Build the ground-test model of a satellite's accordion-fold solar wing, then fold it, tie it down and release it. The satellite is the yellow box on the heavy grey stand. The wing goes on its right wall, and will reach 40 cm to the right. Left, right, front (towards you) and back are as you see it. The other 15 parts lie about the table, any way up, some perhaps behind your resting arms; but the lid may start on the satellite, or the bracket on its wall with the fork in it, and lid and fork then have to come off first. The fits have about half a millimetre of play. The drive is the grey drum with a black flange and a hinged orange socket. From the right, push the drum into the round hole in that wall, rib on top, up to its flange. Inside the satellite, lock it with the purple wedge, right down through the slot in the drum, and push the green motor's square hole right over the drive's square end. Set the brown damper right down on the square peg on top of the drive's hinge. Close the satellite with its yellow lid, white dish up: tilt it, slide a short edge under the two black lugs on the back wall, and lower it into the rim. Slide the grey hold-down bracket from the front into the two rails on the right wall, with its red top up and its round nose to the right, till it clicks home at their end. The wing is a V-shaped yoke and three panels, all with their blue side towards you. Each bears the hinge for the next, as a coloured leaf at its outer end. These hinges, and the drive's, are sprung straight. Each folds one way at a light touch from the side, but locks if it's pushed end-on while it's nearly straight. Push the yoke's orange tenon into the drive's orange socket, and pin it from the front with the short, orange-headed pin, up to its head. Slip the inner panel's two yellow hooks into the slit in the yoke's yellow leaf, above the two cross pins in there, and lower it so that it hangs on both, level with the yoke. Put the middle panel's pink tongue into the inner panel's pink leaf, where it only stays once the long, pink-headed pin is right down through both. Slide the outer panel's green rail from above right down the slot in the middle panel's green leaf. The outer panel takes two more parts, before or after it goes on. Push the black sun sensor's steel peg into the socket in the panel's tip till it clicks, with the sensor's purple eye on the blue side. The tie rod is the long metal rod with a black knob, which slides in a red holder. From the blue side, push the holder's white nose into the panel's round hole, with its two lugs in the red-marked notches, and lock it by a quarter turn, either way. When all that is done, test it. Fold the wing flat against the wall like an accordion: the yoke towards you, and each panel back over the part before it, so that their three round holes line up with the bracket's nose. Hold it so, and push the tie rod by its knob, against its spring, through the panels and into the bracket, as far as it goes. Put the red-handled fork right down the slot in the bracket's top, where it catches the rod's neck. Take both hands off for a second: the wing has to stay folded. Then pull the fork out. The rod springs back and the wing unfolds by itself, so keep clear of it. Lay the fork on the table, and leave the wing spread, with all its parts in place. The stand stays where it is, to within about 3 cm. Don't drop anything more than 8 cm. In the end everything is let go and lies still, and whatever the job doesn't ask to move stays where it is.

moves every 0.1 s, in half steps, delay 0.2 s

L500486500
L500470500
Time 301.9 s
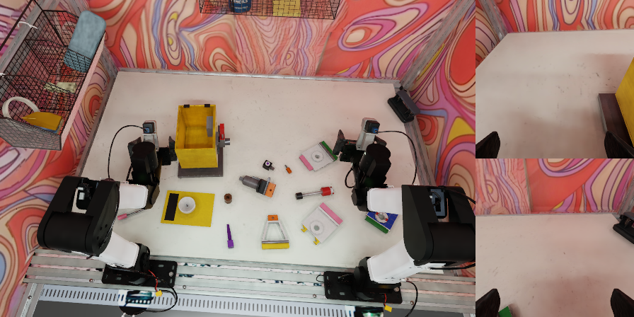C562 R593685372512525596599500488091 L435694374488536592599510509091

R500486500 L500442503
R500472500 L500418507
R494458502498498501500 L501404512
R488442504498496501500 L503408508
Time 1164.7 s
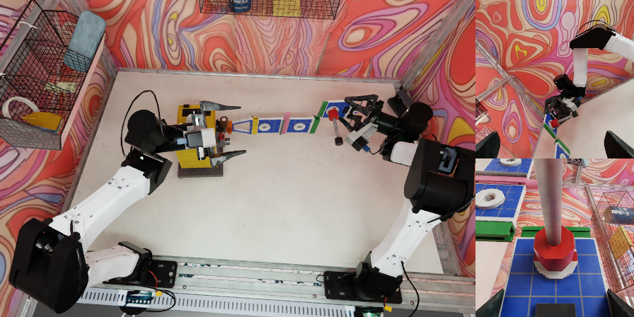C562 R577666382412500547498400496077 L504626334599486504512561421091

R501518504492506503490
R499518506492506503490
R499516506495506504490
R499516506495506504490
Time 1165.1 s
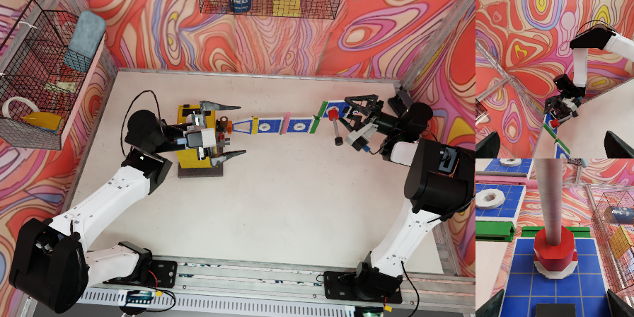C562 R577666382412500547498400496077 L504626334599486504512561421091

R501516504495506504490
R499518506495506504490
R499518506495506504490
R501518504492506503490
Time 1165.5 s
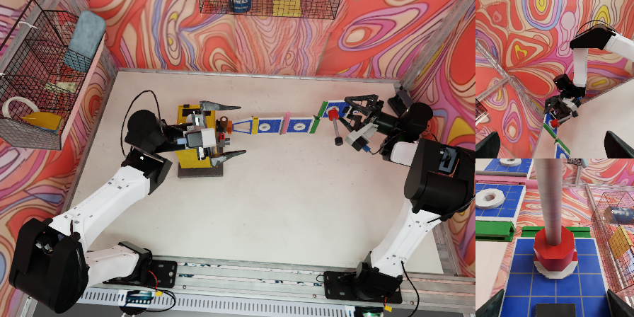C562 R577666382412500547498400496077 L504626334599486504512561421091

R499518506492506503490
R499520506492506503490
R499518506495506504490
R501516504495506504490
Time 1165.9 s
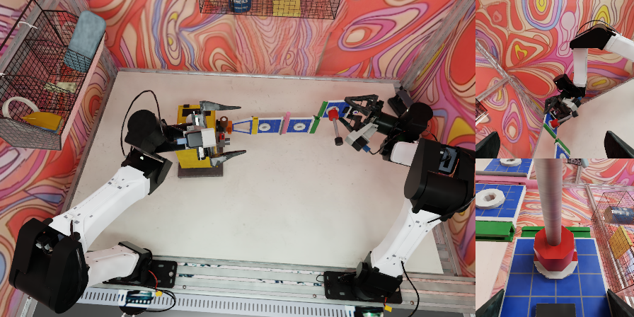C562 R577666382412500547498400496077 L504626334599486504512561421091

R499516506495506504490
R502510506494506505490
R505506506494508505490
R505500506494508505490
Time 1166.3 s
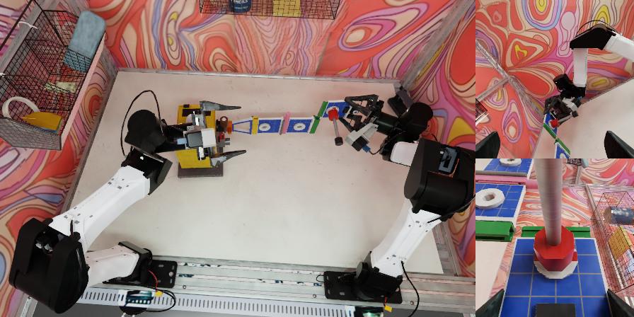C562 R577666382412500547498400496077 L504626334599486504512561421091

R506494505495508504490
R506494505495508504490
R506494505495508504490
R505494506497508502490
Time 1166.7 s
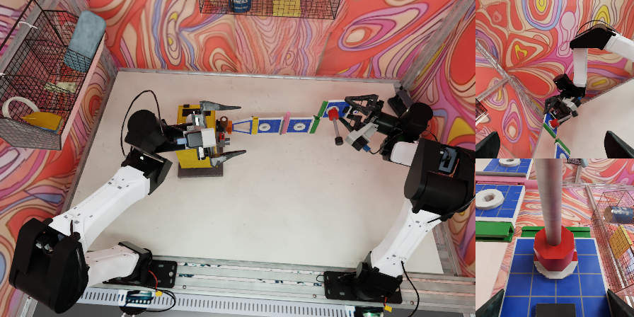C562 R577666382412500547499400497077 L504626334599486504512561421091

R504494505497508502490
R504492505497508502490
R506492505498508501490
R506490505500508500490
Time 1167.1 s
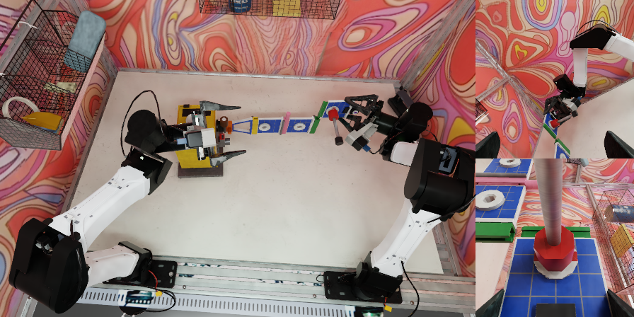C562 R577666382412500547499400498077 L504626334599486504512561421091

R505488504501508502490
R504486505503506500490
R504486505503506500490
R505486504503506500490
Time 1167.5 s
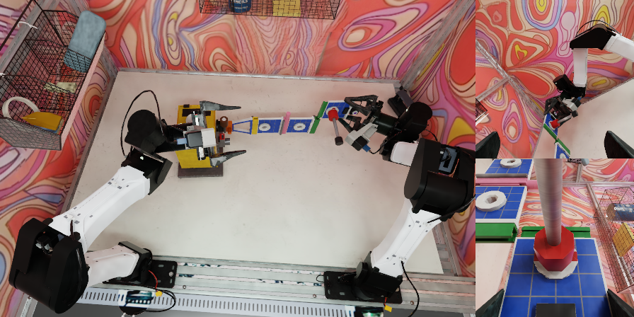C562 R577667382412500547500400500077 L504626334599486504512561421091

R505486504503506500490
R505486504503506500490
R502486503503506500490
R502486503503506500490
R502488503503506500490
R502488503503506500490
R502488503503506500490
R504488502503506500490
R504488502
R504488502
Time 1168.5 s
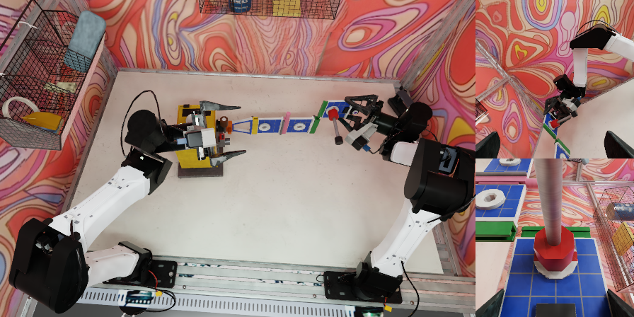C562 R577667383412500548500400499077 L504626334599486504512561421091

R501490502
R501488502
R501490502
R503492500
R503494500
R502494499
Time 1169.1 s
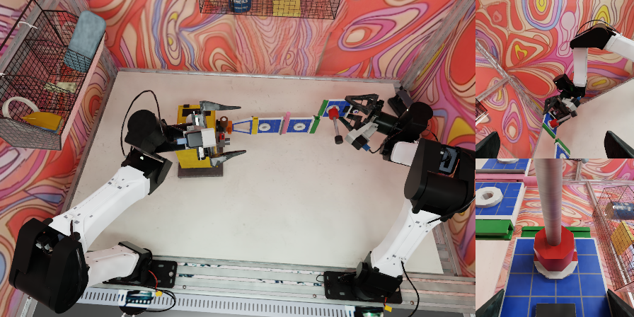C562 R577666383413500549500400499077 L504626334599486504512561421091

R500494500
R500494500
R500494500
R502494499
R502494499
R502496499
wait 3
R497502500
R496504498498500501490
R496506498
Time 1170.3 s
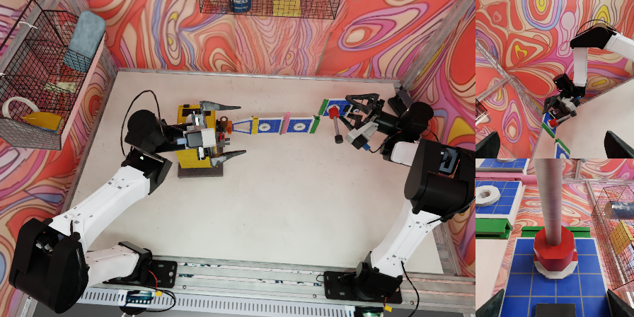C562 R578666383413500549499400498077 L504626334599486504512561421091

R496508498
R496510498
R497514500
R498514501
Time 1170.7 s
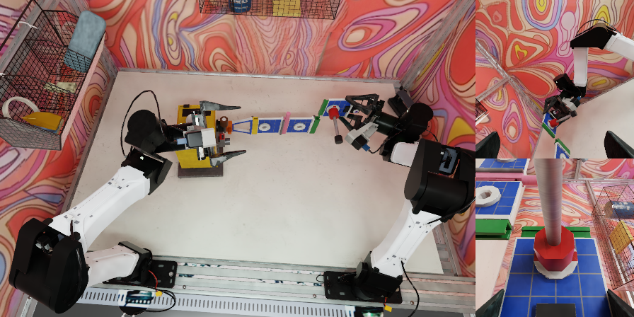C562 R577666383413499549500400498077 L504626334599486504512561421091

R498516501
R497518502
R497520502
R497522502
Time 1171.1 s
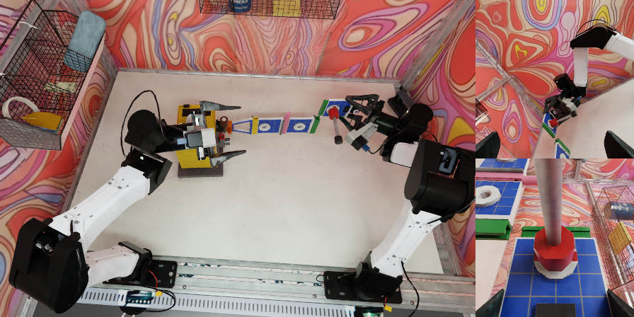C562 R577665383413499549499400497077 L504626334599486504512561421091

R497524502
R497524502
R497524502
R497524502494500502490
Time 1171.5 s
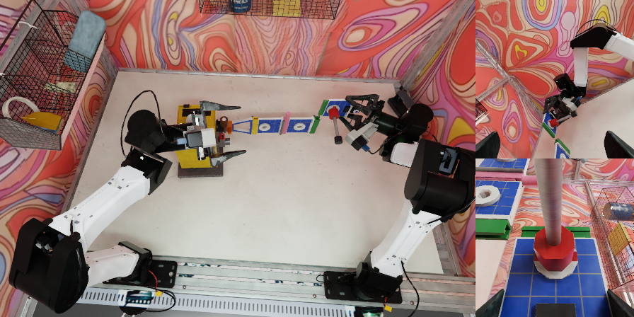C562 R577665382413499549499400496077 L504626334599486504512561421091

R497524502494500502490
R498522504
R498520504
R498520504
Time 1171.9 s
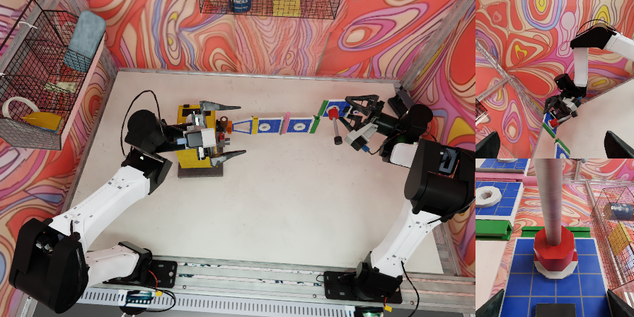C562 R577666382413499549499400497077 L504626334599486504512561421091

R498520504
R498520504
R498520504
R498520504
R500516503
R500508500
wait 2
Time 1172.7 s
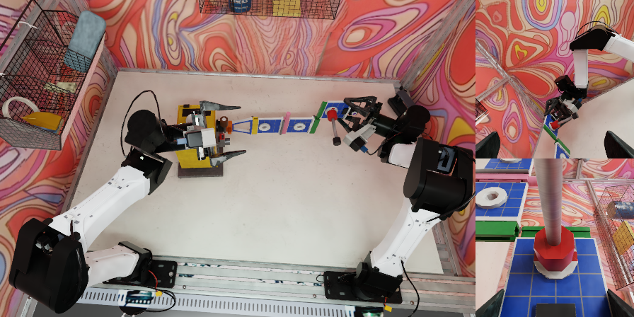C562 R577668383413499549500400499077 L504626334599486504512561421091

hold
R502502499
R502502499499498498490
R502504499
R502506499
R500506497
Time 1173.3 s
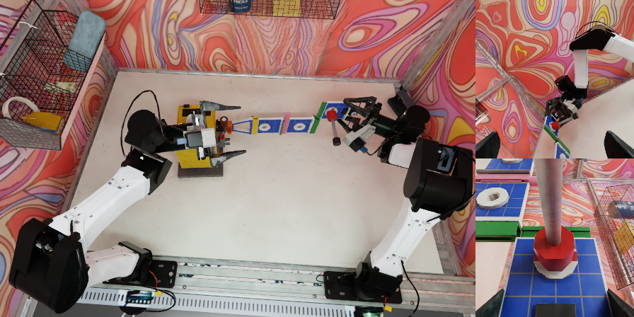C562 R577669383413500549500400499077 L504626334599486504512561421091

R499506498
R499508498
R499510498
R499510498
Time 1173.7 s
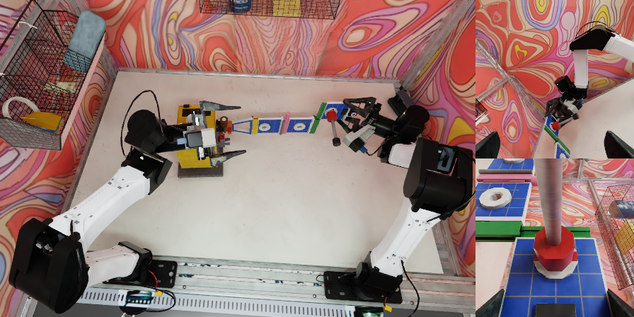C562 R577669383413500550500400500077 L504626334599486504512561421091

R499510498
R499510498500496500490
R499512498
R498512497
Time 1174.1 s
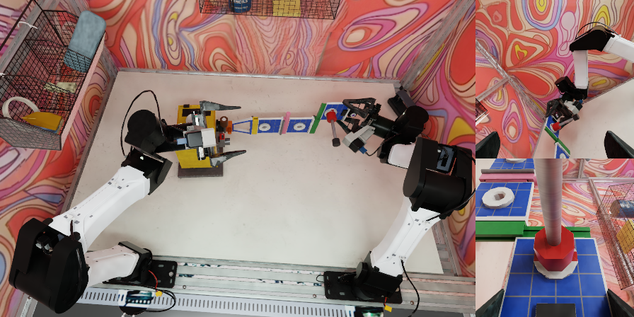C562 R577670383413500550500400500077 L504626334599486504512561421091

R498510497
R498502497
R496498495
R496498495
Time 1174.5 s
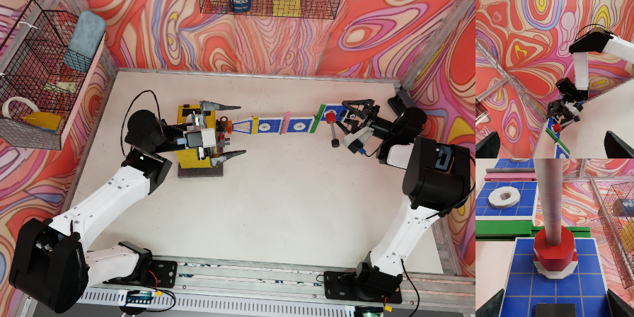C562 R577672383413500550500400501077 L504626334599486504512561421091

R496498495
R496498495
R496498495
R498498497
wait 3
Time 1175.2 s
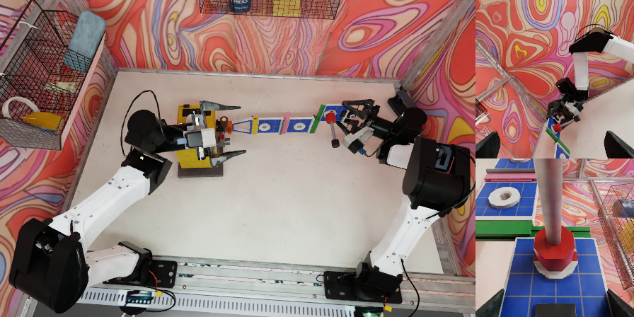C562 R577672383413500550500400500077 L504626334599486504512561421091

R499502498
R500504500
R500508500
R499510498
R499512498
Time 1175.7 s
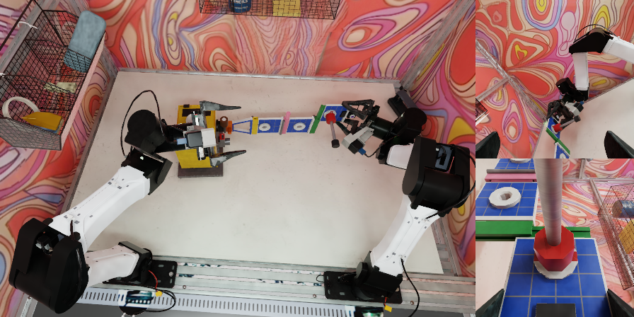C562 R577672383413500549500400500077 L504626334599486504512561421091

R499514498
R499518498
R499520498
R497522500
